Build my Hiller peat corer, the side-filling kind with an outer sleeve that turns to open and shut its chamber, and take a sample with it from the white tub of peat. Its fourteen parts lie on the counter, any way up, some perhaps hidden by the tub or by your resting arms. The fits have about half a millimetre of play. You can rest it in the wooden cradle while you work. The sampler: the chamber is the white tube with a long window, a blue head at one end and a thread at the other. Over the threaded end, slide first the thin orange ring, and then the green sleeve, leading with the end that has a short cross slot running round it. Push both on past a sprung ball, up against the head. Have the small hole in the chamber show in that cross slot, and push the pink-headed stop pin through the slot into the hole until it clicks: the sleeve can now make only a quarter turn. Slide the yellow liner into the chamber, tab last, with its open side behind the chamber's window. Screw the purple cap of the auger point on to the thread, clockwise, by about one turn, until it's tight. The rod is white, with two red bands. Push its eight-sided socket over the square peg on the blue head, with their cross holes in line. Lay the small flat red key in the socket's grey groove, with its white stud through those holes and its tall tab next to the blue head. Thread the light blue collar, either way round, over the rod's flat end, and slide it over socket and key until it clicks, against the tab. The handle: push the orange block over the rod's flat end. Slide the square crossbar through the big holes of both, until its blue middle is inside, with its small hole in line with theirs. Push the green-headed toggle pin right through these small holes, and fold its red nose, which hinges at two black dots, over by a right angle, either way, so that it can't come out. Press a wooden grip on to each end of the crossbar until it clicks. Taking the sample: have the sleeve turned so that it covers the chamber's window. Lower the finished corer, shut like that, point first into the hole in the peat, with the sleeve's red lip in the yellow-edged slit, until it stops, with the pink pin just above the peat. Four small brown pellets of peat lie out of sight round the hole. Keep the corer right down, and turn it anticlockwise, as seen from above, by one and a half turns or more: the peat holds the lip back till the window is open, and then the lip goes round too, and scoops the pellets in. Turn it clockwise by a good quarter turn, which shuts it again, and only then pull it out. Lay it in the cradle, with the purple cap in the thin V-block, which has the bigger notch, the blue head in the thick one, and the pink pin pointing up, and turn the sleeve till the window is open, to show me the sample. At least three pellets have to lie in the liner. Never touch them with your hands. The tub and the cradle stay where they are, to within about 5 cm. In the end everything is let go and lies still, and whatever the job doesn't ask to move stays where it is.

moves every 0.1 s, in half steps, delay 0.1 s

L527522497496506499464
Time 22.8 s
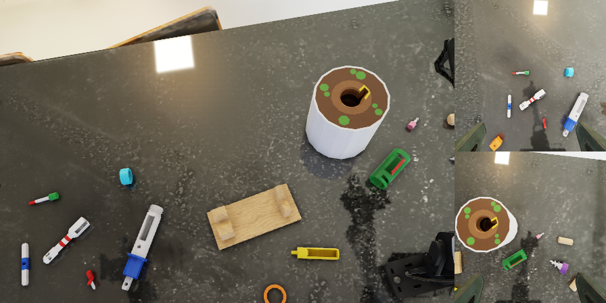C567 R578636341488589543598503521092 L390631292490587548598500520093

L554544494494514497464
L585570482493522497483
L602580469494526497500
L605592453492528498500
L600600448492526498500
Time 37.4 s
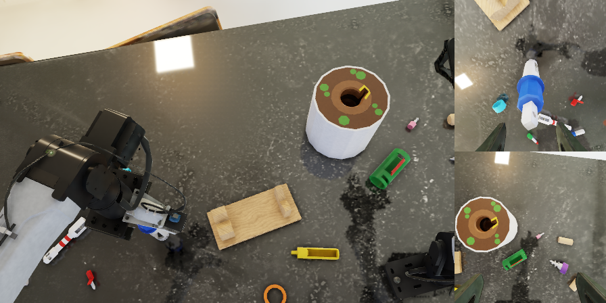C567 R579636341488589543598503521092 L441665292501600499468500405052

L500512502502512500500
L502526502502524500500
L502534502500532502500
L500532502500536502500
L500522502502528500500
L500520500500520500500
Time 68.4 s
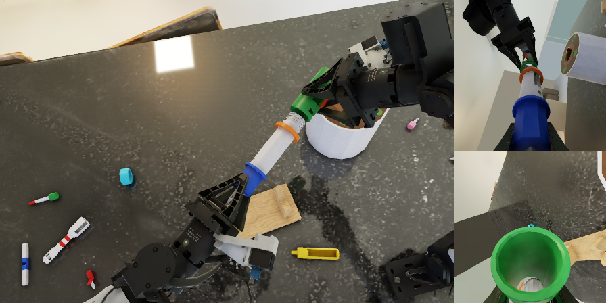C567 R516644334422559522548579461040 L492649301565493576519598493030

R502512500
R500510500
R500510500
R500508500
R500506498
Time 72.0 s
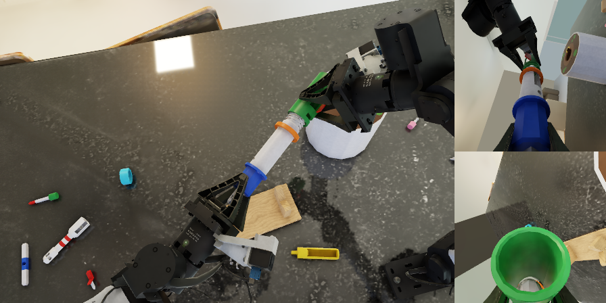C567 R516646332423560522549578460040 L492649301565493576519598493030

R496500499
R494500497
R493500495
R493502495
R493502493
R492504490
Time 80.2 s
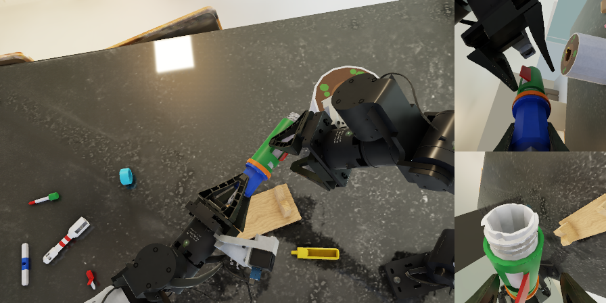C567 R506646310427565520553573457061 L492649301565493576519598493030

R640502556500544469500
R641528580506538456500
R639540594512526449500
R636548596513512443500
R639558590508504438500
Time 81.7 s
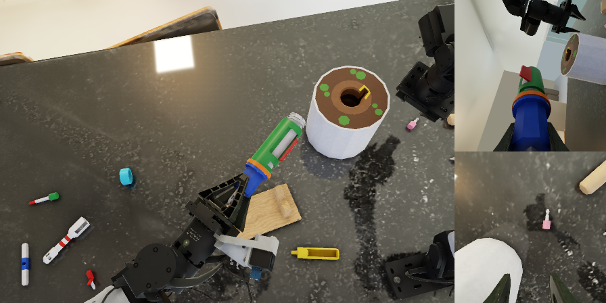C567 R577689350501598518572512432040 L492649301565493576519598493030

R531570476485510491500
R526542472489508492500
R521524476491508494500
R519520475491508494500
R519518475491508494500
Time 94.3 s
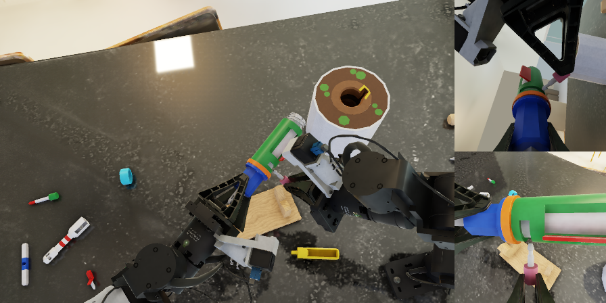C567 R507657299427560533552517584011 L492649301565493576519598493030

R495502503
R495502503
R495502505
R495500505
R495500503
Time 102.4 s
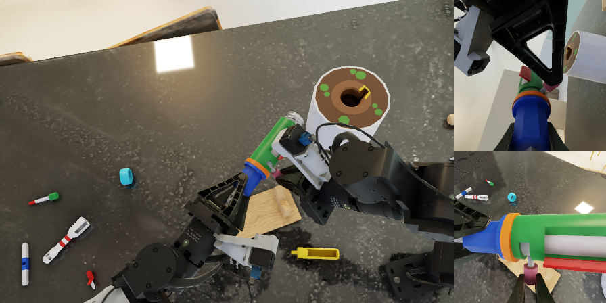C567 R504655302429562533553517583012 L492649302564493576519598493030

R490480508503502507490 L514514489497510504490
R493482507503502507490 L515516487497510506490
R493480507503502507490 L517520485497512506490
R491474506504502509490 L520522481497514507490
R490470508504502511490 L523526478494516509490
R490466510506502513490 L525530474494518509490
R488460510506504513490 L528534471494520511490
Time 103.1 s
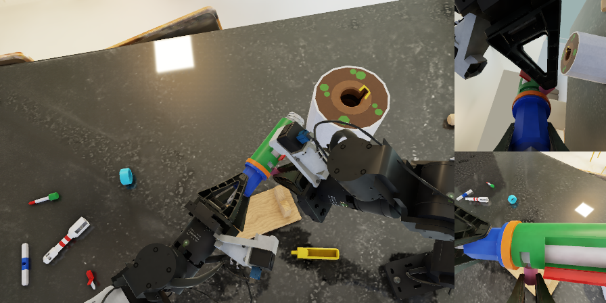C567 R503655303428561533553517583012 L492649301564493576518598493030

R488456512507504516490 L532538470494522511490
R489458512507504516490 L532538470494522511490
R490458510507504516490 L532538470494522511490
R492462509506504513490 L530534471494520509490
R495468507504504511490 L527530475494518509490
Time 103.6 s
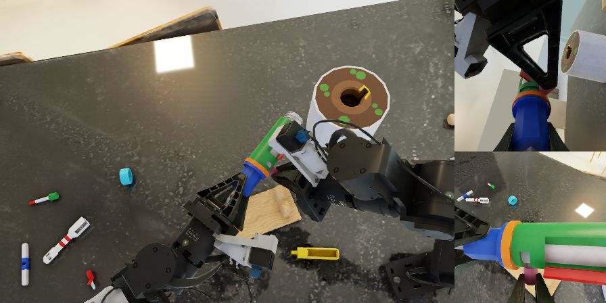C567 R503654303428560533553517583012 L491649302564493577519598493030

R495472505504502509490 L525526478497516507490
R497476504503502507490 L522522480497514506490
R497482504503502507490 L520518483497512506490
R500486502501502504490 L515514487499510504490
R500490500500500502490 L512510490500508502490
R502494498 L510506492500506502490
R503500496498500500490 L507502495500504500490
R505502497498500498490 L504500499
R505502497 L505500497
R505502497 L505500497
R503502496 L505500497
R503502496 L504500499
R503502496 L504500499
R503502496 L505500497
L505500497
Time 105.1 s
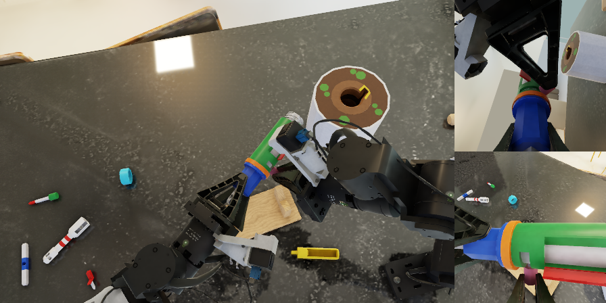C567 R503655303428561533553517583012 L492649301564493576518598493030

L505498497
L505498497
R502500498500500500523 L503498496
R502500500500500500523 L502498498
R502500500500500500516
L497498504
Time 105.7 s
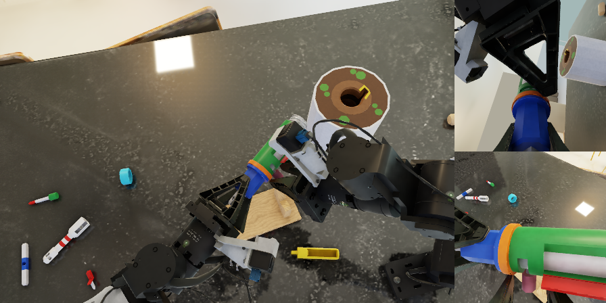C567 R503655302428562533553517583033 L493649301566493575518598493030

L497498504
L497498504
R516484491 L483474513498488489490
R534470482 L469448523496480479490
R545480470499498494500 L450412527493472464490
R542494461499494485500 L435374532493466452490
R521550457494484458500 L419346531495460440490
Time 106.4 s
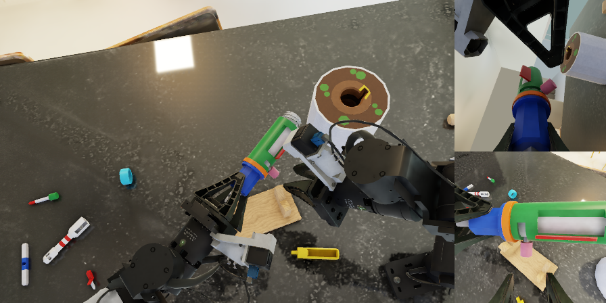C567 R510653299430565531552516584033 L490646302562493578524597489030

R498592459491474439500 L404340530495458434490
R488618457491466423500 L399360525494460436490
R492632449488458414500 L400382519493462442490
R503622444484452415500 L412406513493468450490
R507614442479450419500 L421420509494472456490
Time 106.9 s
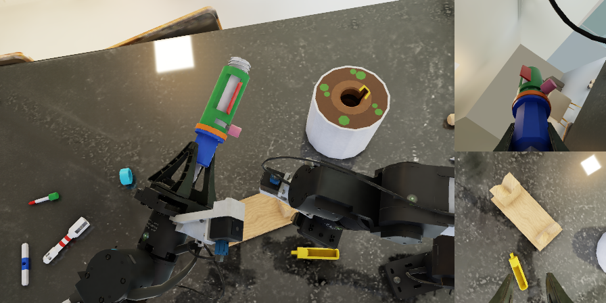C567 R515674289467593515540500592033 L477622304541478589557582494030

R517606442476452422500 L443442509498478469490
R523600443476454426500 L460460506498484479490
R521592457481466449514 L476474508500490488490
R514588470486478469514 L480478506500492492490
R514558482491488484507 L483476505501492494490
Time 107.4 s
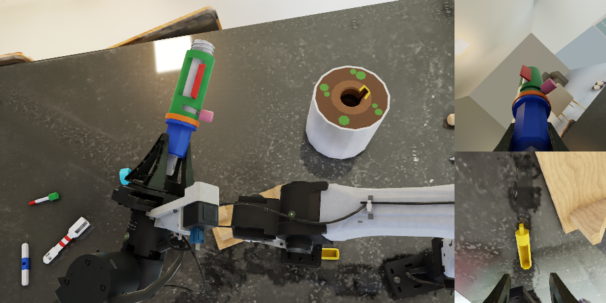C567 R520693280513599500515498599043 L470617304530476592568573497030

R521542486492492486500 L483476505501492494490
R523528486494494489500 L485476503503494494490
R521526488494496489500 L489486502
R523526488494496489500 L496494501
R523524488496496489500
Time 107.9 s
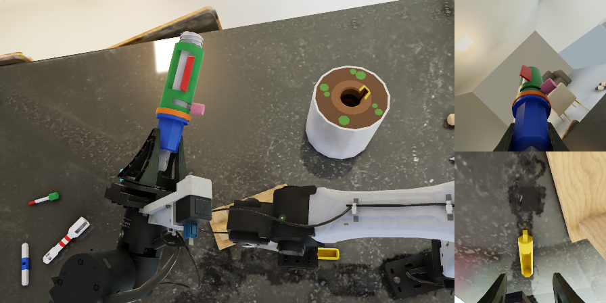C567 R520697279516599498512500599047 L468614305526474593570572500030

R518520491496496491500
R509512494497498493500
R504506499
hold
hold
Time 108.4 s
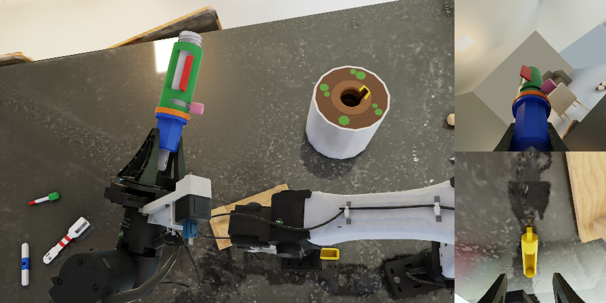C567 R522699278520598496510502600047 L468614305526474593570571500030

hold
R502514500
R504528499
R506538499
R509538498
R504526499
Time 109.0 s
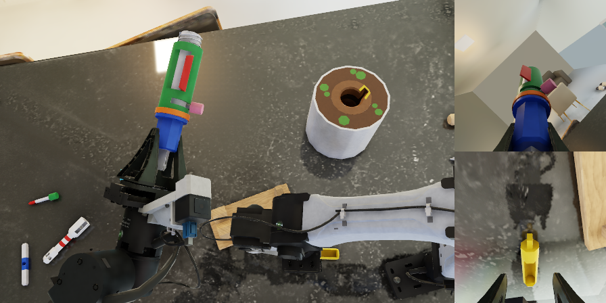C567 R523704278520598496510502600047 L468614305526474593570571500030

R502520498
R500520500
R500520500
R502514498
R500512500
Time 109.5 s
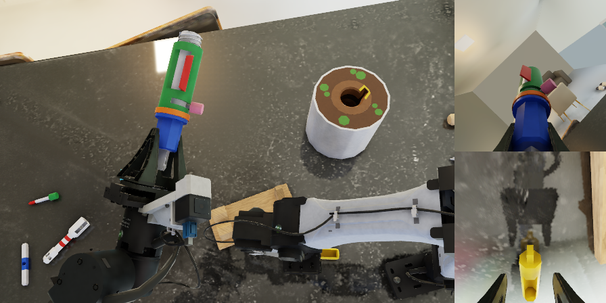C567 R523708278521598496510502600047 L468614305526474593570571500030

R498514500
R500518500
R502516498
R502510500
R500504500
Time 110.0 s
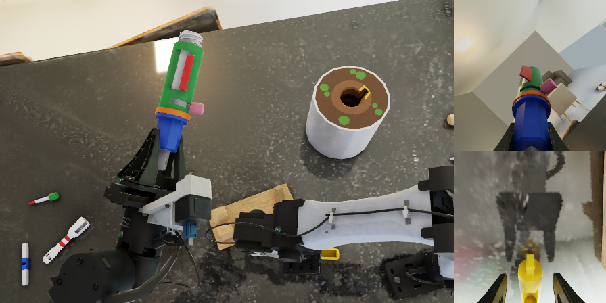C567 R523711278521598496510502600047 L468613305526474593570572500030

hold
hold
R498502500500500502460
R498502500500500500460
R500500500500500500477
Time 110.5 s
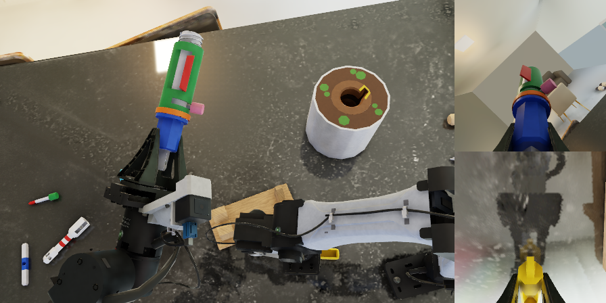C567 R523712278520598496510502600022 L468613305526474593570572500030

R500500500500500500481
R500500500500500500481
R500500500500500500481
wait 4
R500468500 L515518485500506500490
R500436502 L530534471498512498490
R501416525500524522490 L551566449496520501490
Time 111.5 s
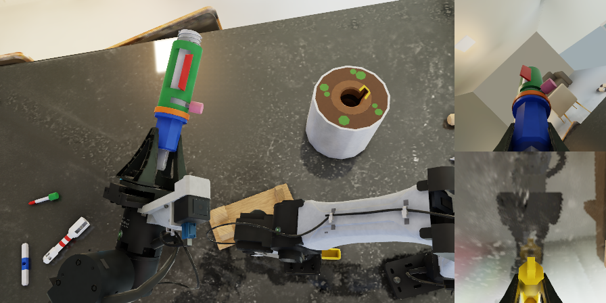C567 R526711277524597496510502599020 L469612304526472592572570501030

R490404551500546551490 L568606432490524508490
R495412568498568563490 L573632420487524514490
R501436569496576560490 L570634414487524516490
R488450561490578559490 L560626422487520514490
R477448557488578561490 L552620431489516512490
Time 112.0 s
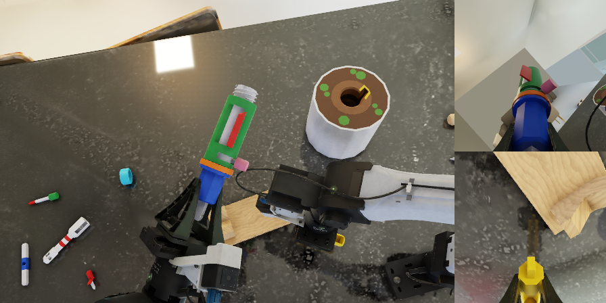C567 R524698287491599493538510592020 L482623289543470585573567487030

R464432560485578564490 L541610447491510513490
R461422562481576566490 L533608456491508515490
R463410566478574569490 L515584474493504515490
R467402567476570571490 L503564486493500515490
R475386566473566574490 L493546493495498513490
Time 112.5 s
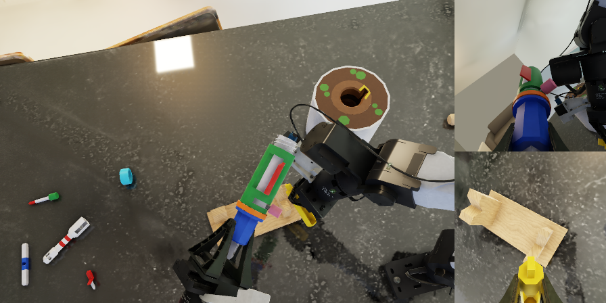C567 R512684302446584504565539565020 L491636280551472581571567479030

R483374566471562578490 L494540491496500511490
R496360562470554582490 L494540491496500509490
R505352558467548583490 L496538491496500509490
R522346545469536584490 L495532493496500509490
R532344535469528584490 L498520498497500506490
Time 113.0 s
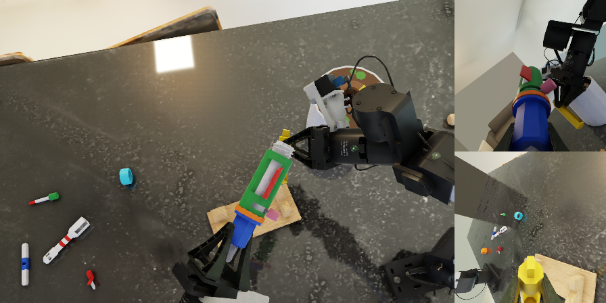C567 R506656320414545524551578536020 L490639279551474582569569478030

R542354516473518576490 L498512498
R546366503476510569490 L500504500
R534402484479504553490
R522432470482502539490
R513464476485500524490
